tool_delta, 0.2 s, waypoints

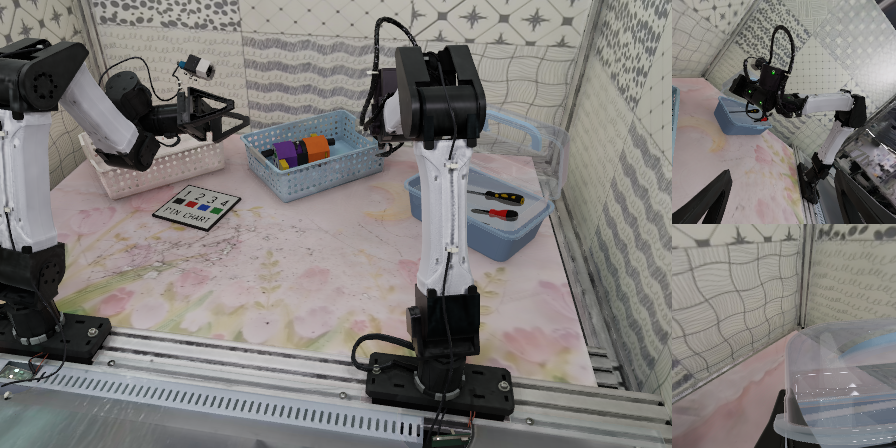R 223 465 992, 74 26 62, 63 3 -78, 2. L -184 397 885, 99 -13 -7, -13 -67 -73, 85. Camera 638, 0 59 81, 100 0 0

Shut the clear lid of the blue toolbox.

R498500488502511500498 L500500500501500501501
